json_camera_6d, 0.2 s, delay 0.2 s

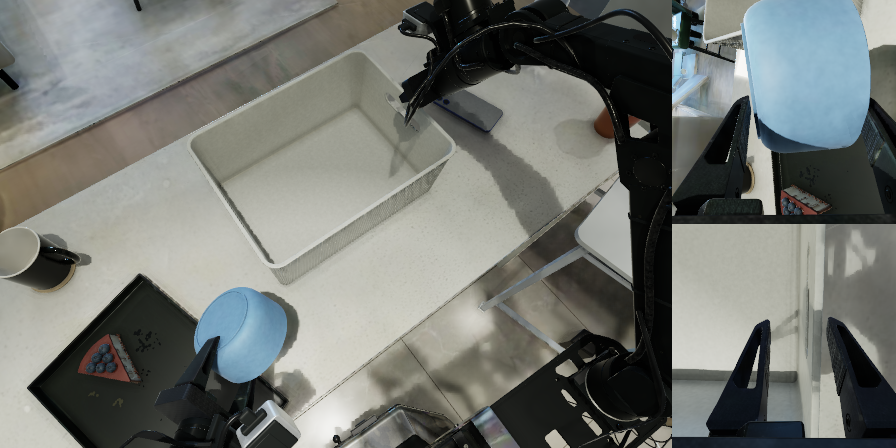R 133 -223 684, -34 -3 94, 81 -52 28, 35. L -124 163 478, 11 -61 79, 49 72 49, 64. Camera 724, 0 -40 -92
{"right": {"position": [0.133, -0.223, 0.684], "rotation": [-0.478, -0.855, -0.203, 0.809, -0.518, 0.278], "gripper": 0.035}, "left": {"position": [-0.124, 0.163, 0.478], "rotation": [0.862, -0.333, -0.382, 0.494, 0.720, 0.487], "gripper": 0.064}}

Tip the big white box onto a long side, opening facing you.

{"right": {"position": [0.134, -0.224, 0.684], "rotation": [-0.479, -0.854, -0.203, 0.810, -0.519, 0.275], "gripper": 0.035}, "left": {"position": [-0.124, 0.182, 0.494], "rotation": [0.968, -0.125, -0.220, 0.228, 0.806, 0.547], "gripper": 0.057}}
